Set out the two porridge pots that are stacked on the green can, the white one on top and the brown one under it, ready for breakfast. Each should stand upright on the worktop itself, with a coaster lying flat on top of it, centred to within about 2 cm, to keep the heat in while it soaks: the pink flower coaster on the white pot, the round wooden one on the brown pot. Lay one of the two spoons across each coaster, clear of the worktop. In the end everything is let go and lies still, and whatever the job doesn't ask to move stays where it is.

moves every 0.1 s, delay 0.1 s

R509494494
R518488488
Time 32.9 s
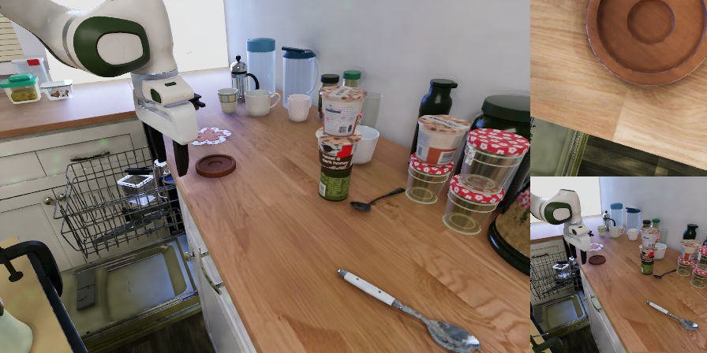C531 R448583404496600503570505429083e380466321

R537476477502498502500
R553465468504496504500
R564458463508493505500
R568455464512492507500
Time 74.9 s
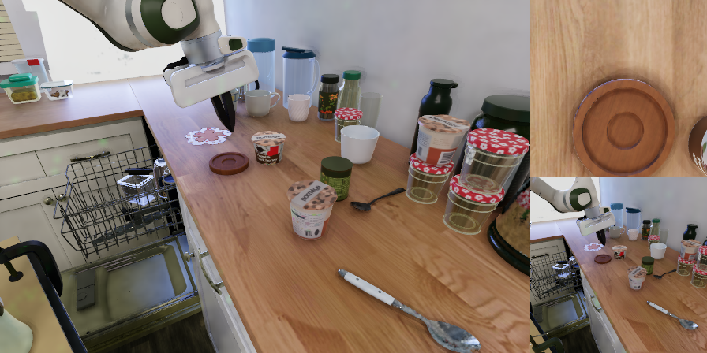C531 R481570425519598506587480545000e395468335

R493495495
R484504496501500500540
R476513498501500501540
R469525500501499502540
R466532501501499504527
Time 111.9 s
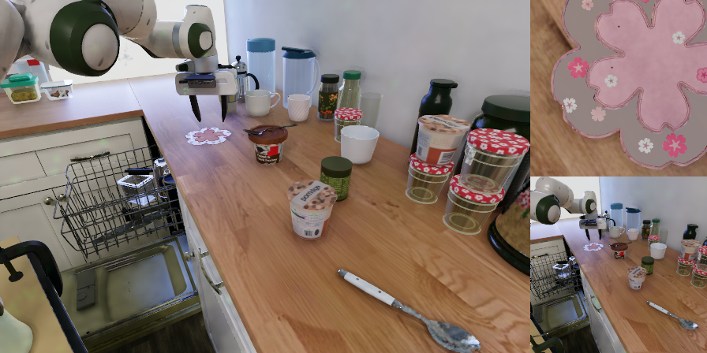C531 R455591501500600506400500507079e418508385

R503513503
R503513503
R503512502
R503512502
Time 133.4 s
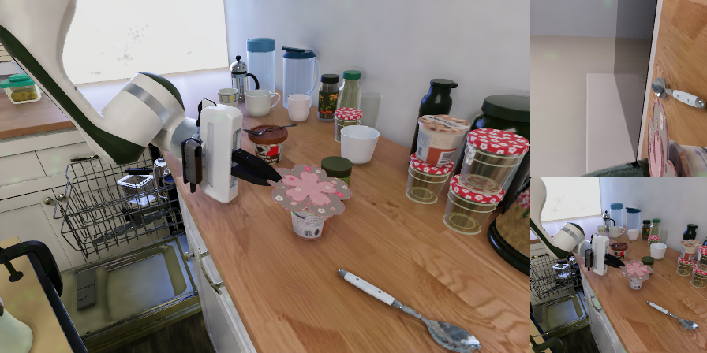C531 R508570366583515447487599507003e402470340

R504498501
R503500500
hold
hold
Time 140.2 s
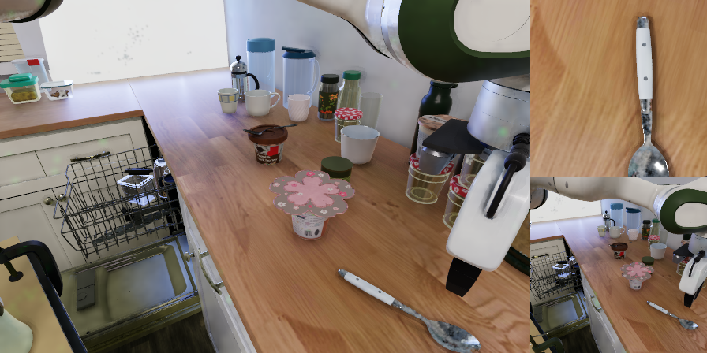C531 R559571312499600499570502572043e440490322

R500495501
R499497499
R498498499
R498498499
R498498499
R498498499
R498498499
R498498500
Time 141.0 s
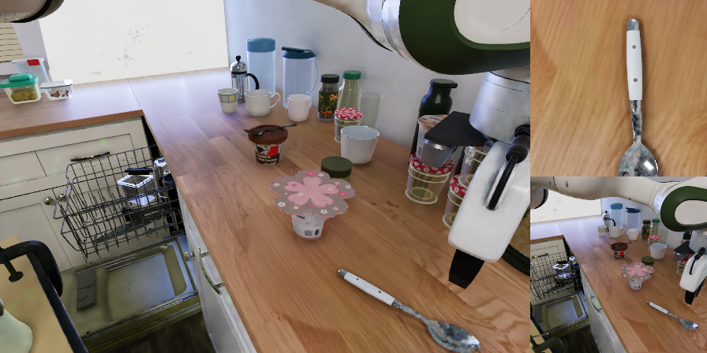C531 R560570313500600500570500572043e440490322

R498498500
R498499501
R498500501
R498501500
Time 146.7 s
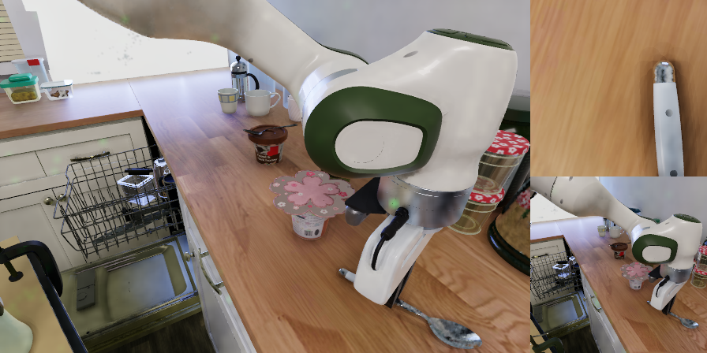C531 R546596322500600500570500572014e435486325

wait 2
R499489499
R499478499
R492462499500498500500
R483449498500497500500
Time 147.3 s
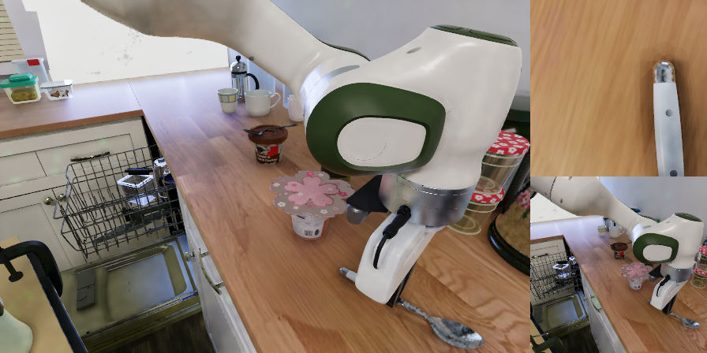C531 R547594322499600500570500572014e434485325

R464439502501493500500
R447434506501489500500
R435440520501485500500
R427448534501482500500
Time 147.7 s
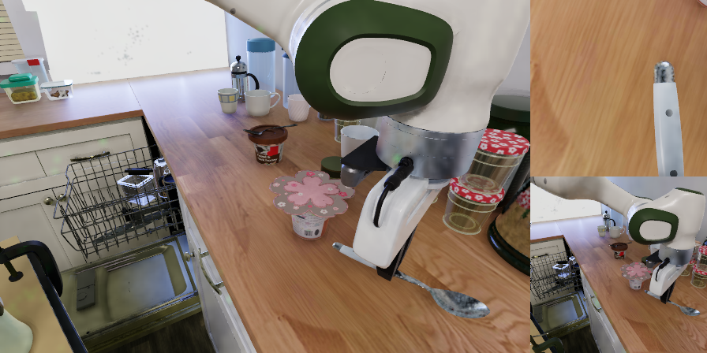C531 R541578322499600500565501576014e426479325

R432463554501481499500
R440475568500482499500
R456488577500484499500
R468498581499486499500
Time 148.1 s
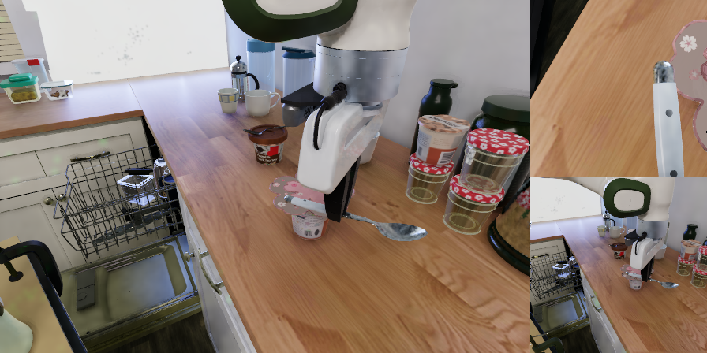C531 R527566335499600501553500585014e411471325

R482506571499490499500
R492511561499494499500
R498515539
R503518522
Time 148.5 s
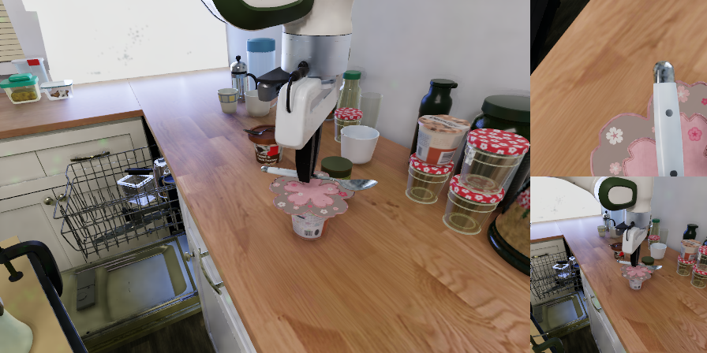C531 R519566361498600500541500591014e408470329

R506520509
R506521503
R504515502
R502509501
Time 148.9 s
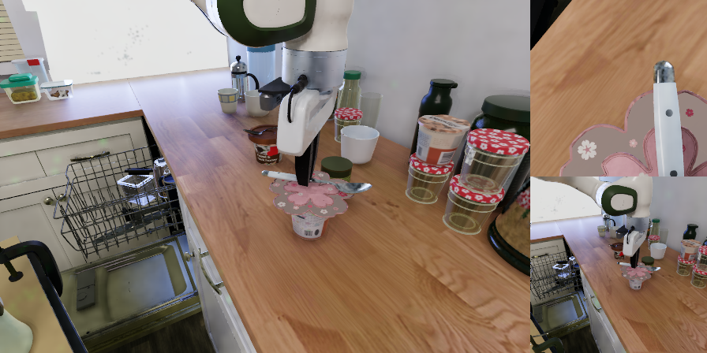C531 R520571364498600500540501592014e410471330

R501504501
hold
hold
R498501500
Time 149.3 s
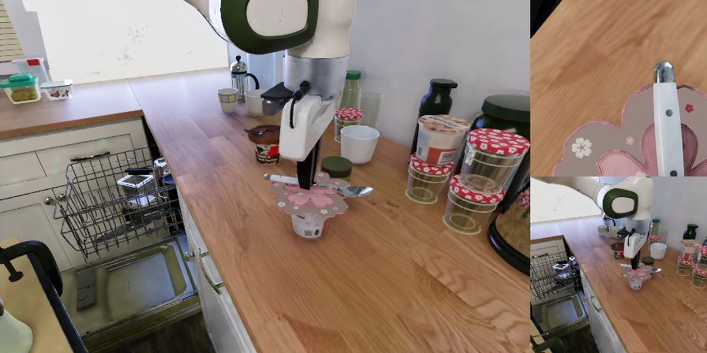C531 R521572364498600500540500592014e412472331

R498501500
R497501500
R497501500
R497500500
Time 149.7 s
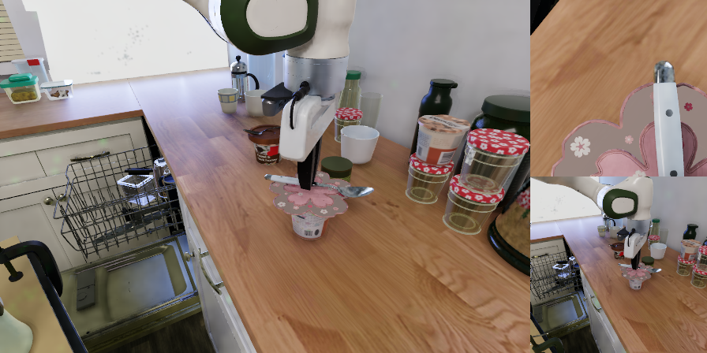C531 R521573364499600500541500591014e412472331

R497500500
R497499500
R497498500
R497498500
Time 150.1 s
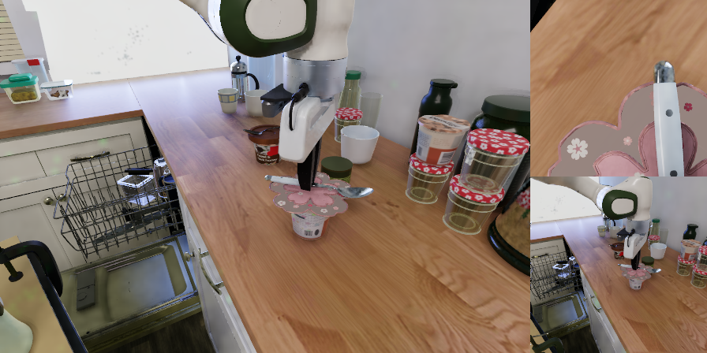C531 R521573365499600500541500591014e412472331

R497498499
R497498499
R497499499
R498499499
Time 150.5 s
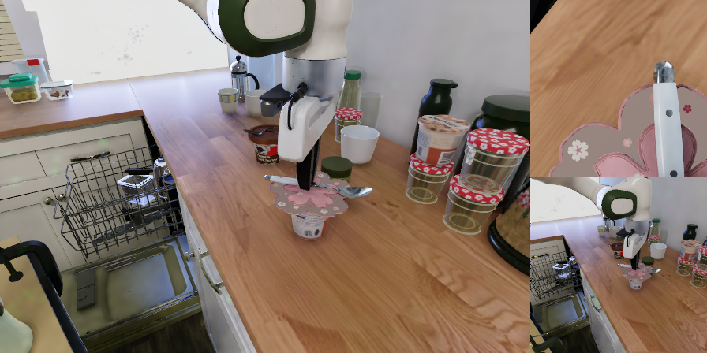C531 R520573365499600500541500591014e411472331

hold
hold
hold
R500499499500500500518
R500500500500500500518
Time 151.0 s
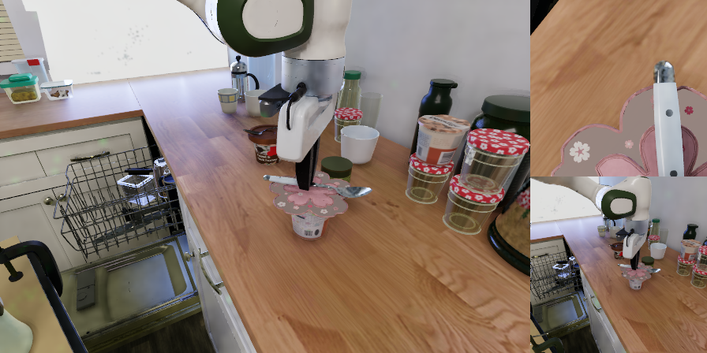C531 R520573365499600500541500591018e411471331

R500501500500500500510
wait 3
R500488500
R500475500
R490454497
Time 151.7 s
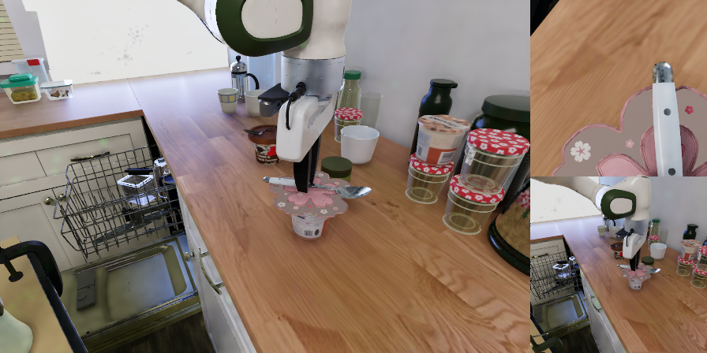C531 R520572364500600500541500591031e410471330

R479437494
R470439491
R464448490
R472469492
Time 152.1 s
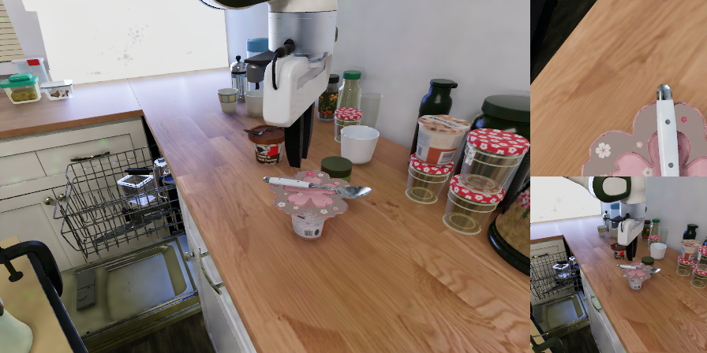C531 R515557363501600500541500591031e402468329

R481489495
R490501498
R496506500
R499505501
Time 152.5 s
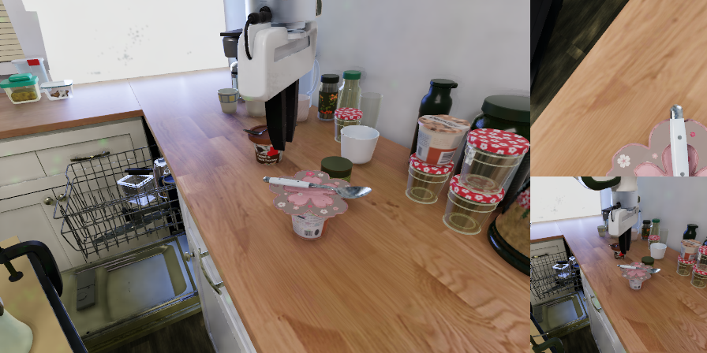C531 R510551361502600500541500591031e394467327

R500503502
R501502502
R501502502
R501502502
R501502502
R501502502
R502501503
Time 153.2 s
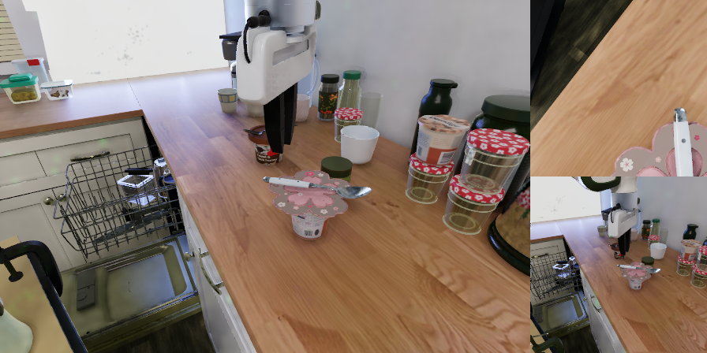C531 R509551361501600500541500591031e394467327

R502500503
R502499503
R502497503
R503497503
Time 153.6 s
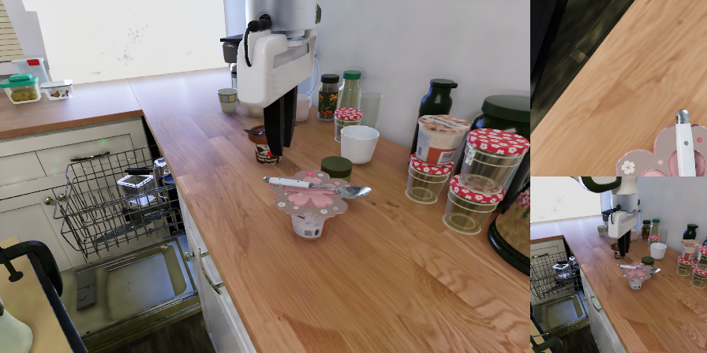C531 R509553361500600499541501591031e395467327

R503497503
R503497503
R503497503
R503497503
R502497503
R502498503
R501499502
R500499502
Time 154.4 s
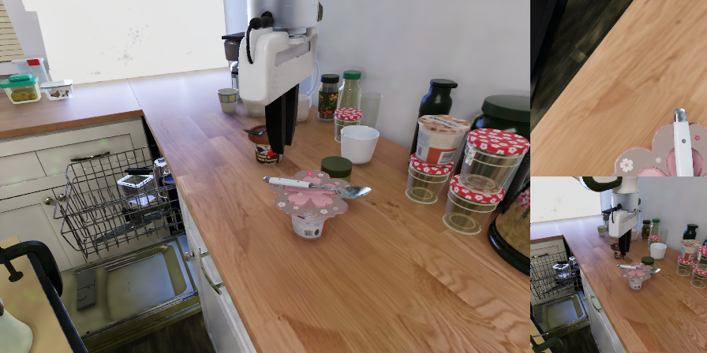C531 R509552361500600499541501591031e395467327

R500500502
R500499502
R500499502
R500499502
R500500502
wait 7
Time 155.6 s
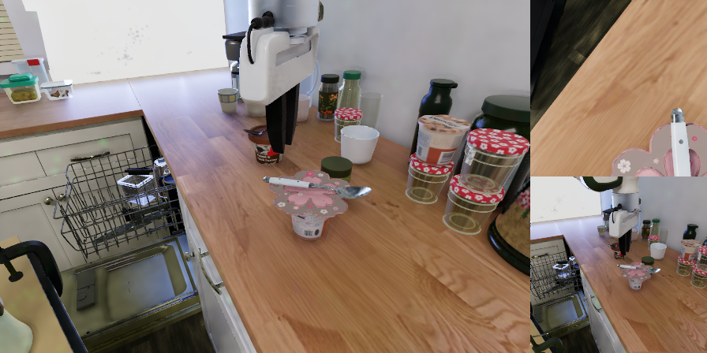C531 R509552361500600500541500591031e396467327

done
